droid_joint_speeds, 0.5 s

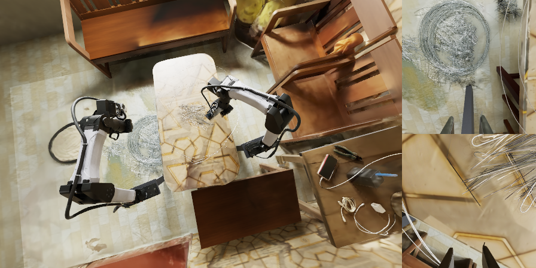R joints 28 111 86 -75 -13 -81, 268 -218 95, -25 13 -96, 92 32 -20, 26. L joints -17 109 97 -71 0 0, 372 292 146, 12 -2 -99, -28 -96 -1, 22. Camera 99 -25 886, 13 -5 -99, -37 -93 0

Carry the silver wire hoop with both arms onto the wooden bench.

[-0.25, -0.21, -0.36, -0.09, -0.01, -0.75, 0.72, -0.13, 0.55, 0.47, -0.08, 0.02, 0.01, 0.76]
